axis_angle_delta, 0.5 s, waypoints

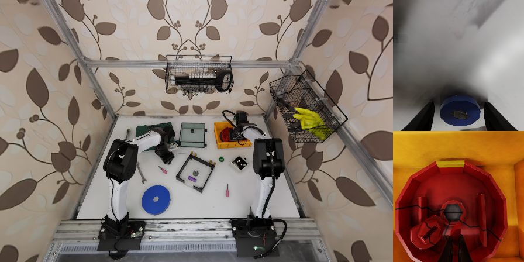R 504 -289 53, 46 0 -89, 1 -100 0, 9. L 367 143 15, 1 0 -100, -75 -66 0, 61. Camera -121 -35 885, 63 -1 -78, -1 -100 0

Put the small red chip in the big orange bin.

right position: 0.9 0.4 0.8; rotation: 0.26 -0.83 0.48 2.5; gripper: 0.2
left position: 0.0 0.0 0.0; gripper: 6.2
